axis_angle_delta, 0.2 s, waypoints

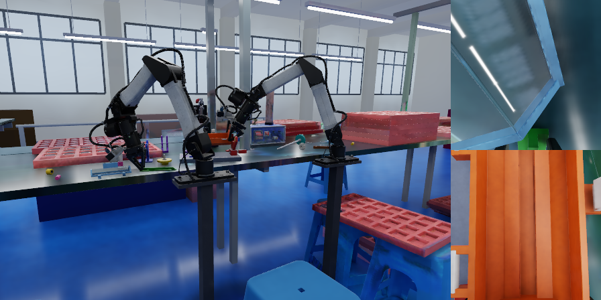R 324 58 106, 35 42 -83, 93 -28 25, 68. L 246 483 19, -9 -24 -97, 95 -31 -2, 25. Camera -882 649 288, 89 -42 -18, -43 -90 0

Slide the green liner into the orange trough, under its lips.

right position: 0.0 0.0 0.0; rotation: -0.75 0.64 -0.17 0.1; gripper: 2.8
left gripper: 0.0
